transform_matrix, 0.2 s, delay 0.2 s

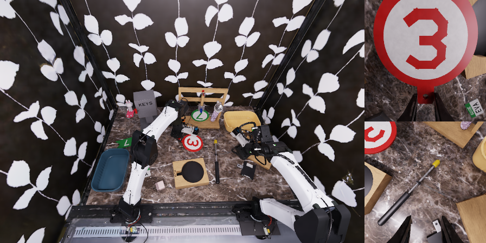R 267 -227 172, 47 33 -82, 57 -82 0, 39. L 365 70 129, -8 -13 -99, -98 21 5, 24. Camera -131 74 873, 64 -2 -77, -1 -100 1
right matrix: 0.672 0.569 0.474 0.267 0.467 -0.822 0.325 -0.227 0.575 0.003 -0.818 0.172; gripper: 0.039
left matrix: -0.197 -0.977 -0.080 0.365 -0.970 0.206 -0.131 0.070 0.144 0.052 -0.988 0.129; gripper: 0.024

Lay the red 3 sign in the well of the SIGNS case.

right matrix: 0.672 0.569 0.474 0.267 0.467 -0.822 0.325 -0.227 0.574 0.003 -0.819 0.172; gripper: 0.040
left matrix: 0.156 -0.988 -0.015 0.250 -0.987 -0.155 -0.033 0.077 0.030 0.020 -0.999 0.169; gripper: 0.012
